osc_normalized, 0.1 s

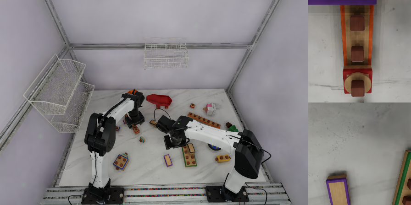R 219 -52 109, 14 -1 -99, 18 -98 3, 56. L 363 164 77, 0 0 -100, 50 -87 0, 55. Camera -127 62 878, 65 -1 -76, -2 -100 0

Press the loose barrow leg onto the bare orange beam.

[-0.034, 0.015, -0.014, 0.001, 0.020, 0.013, -0.18, 0.000, 0.000, 0.000, 0.000, 0.000, 0.000, -0.18]
